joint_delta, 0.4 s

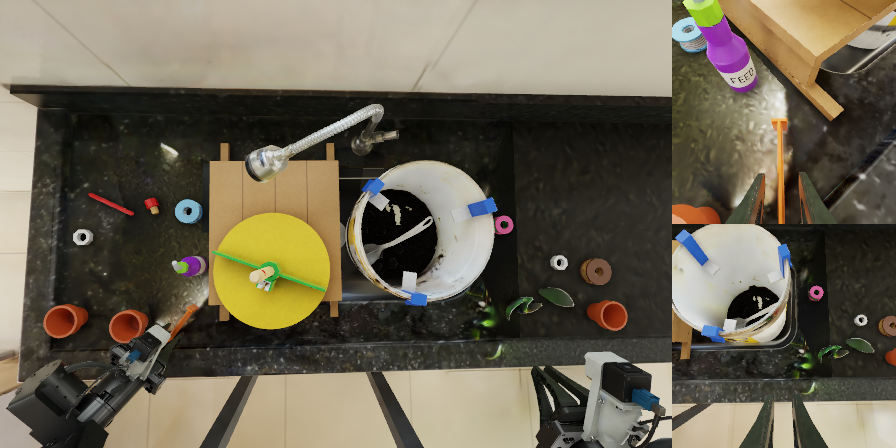R joints -25 68 62 -51 -14 -21, 287 -322 260, 57 -1 -82, -1 -100 1, 16. L joints 28 102 29 7 40 57, 303 265 41, 57 -43 -70, -61 -79 -2, 28. Camera 459 -10 692, 8 -7 -99, -1 -100 6

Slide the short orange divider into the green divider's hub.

R500500500500500500501 L487522501527487478501
